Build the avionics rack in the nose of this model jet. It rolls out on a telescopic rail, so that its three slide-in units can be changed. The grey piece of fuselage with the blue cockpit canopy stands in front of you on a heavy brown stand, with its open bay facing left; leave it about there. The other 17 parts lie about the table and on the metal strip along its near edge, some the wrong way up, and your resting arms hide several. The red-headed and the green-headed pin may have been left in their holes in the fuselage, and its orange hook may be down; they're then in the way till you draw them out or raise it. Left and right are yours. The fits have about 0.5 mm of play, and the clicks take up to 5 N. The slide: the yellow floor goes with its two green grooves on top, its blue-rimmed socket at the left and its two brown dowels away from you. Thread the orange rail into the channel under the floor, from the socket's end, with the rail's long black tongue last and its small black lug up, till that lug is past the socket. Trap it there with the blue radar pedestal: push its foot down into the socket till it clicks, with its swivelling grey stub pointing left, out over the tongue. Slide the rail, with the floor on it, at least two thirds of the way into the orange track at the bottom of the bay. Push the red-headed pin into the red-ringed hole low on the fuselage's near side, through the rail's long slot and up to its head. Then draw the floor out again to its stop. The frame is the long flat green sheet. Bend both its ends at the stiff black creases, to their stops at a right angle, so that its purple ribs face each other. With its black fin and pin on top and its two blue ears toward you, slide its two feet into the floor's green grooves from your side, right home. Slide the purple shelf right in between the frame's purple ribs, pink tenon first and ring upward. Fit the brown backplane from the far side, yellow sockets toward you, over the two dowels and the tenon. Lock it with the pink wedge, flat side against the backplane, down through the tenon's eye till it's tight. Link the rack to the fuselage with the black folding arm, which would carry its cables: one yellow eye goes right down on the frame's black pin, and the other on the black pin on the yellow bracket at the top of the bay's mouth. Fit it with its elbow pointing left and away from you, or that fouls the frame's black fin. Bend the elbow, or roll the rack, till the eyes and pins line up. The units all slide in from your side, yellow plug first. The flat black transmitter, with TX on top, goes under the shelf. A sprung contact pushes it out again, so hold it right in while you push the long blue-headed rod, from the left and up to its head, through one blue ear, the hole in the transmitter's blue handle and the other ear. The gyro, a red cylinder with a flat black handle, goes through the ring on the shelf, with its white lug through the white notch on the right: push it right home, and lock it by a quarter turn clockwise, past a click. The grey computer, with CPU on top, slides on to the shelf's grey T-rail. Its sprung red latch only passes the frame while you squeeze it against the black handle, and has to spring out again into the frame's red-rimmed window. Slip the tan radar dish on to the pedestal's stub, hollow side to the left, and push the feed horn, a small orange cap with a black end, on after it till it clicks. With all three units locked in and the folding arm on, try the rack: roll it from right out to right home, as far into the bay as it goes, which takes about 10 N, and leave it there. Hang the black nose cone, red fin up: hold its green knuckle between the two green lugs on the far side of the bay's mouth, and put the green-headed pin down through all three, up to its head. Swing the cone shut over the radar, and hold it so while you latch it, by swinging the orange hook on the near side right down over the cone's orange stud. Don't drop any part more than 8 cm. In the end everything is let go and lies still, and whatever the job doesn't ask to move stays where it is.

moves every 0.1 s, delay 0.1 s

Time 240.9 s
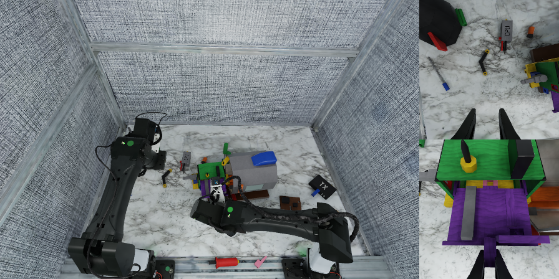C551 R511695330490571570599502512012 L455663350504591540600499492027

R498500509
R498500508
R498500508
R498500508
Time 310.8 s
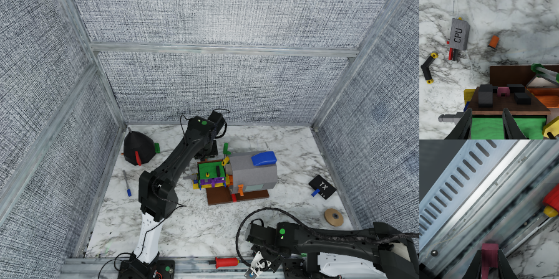C551 R554720278484596476434507575019 L499679369498597524599499513035

R480445525482527517490
R480445524477529518490 L506491477495502490500
R479444521475529520490 L513481453490503481500
R476442520475529521490 L518474433486505474500
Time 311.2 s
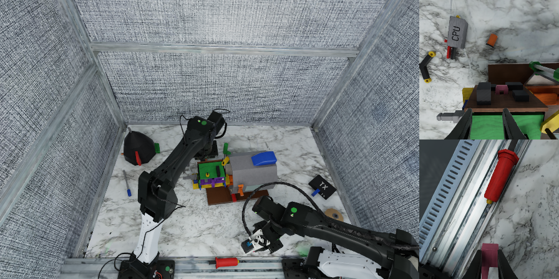C551 R548705289461588472459510591019 L499678367502598522599495512035

R474440521475530522490 L523470426484505470500
R473438523475531523490 L527475424481505470500
R473436525475532524490 L532482423478505471500
R472433528476533525490 L538486423475505472500
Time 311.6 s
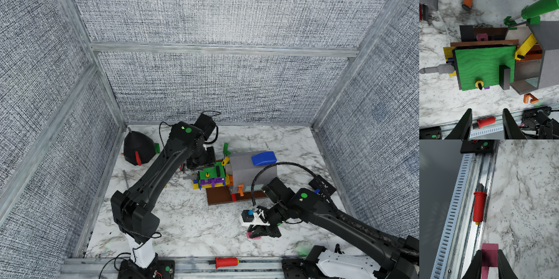C551 R542691297437572471488527595019 L503665346531594512594468509035

R471431531477533526490 L541486424473505473500
R470429535478534527490 L546486427471504475500
R471427538478534527490 L550486430470503477500
R478443529485524521490 L538492453476502484500
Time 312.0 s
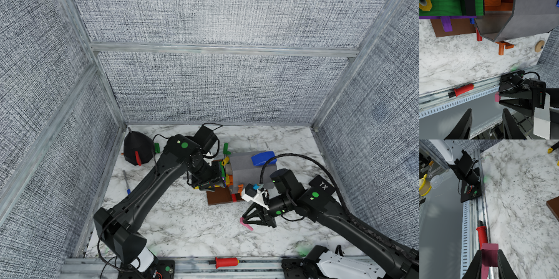C551 R534676305417553484514549586019 L514659323554584491584448513035

R487461519491515515490 L523497476483500491500
R493475511496507509490 L511501493490499496500
R496482506500503507490 L506504498493499498500
R497484505503502506490 L505506499494499499500
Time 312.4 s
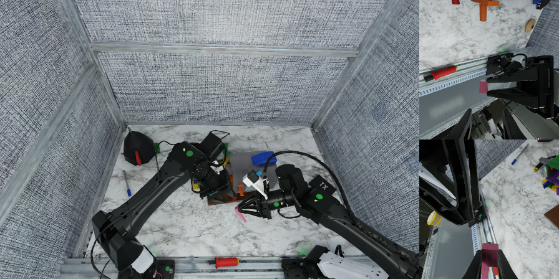C551 R530668310410543492522561576019 L521657314561576479579441519035

R498485504504501506490 L505506500495499499500
R498487503504500505490 L503507500496500500500
R499491502504500504490 L502507500497500501500
R500496501 L502506501
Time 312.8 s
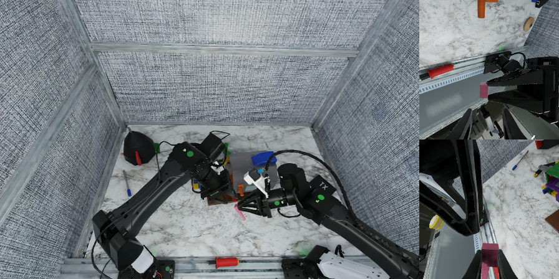C551 R529665311408539494521561577019 L522657314563574478578441521035

R500498501 L501505501
L500504501
R500503500
R501503500
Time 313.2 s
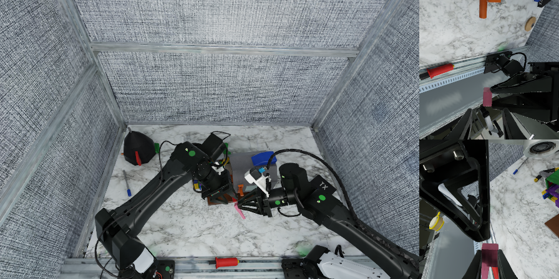C551 R529663311407537495519560578019 L522658314562575476578442522035

R501503500
R500503500
hold
hold
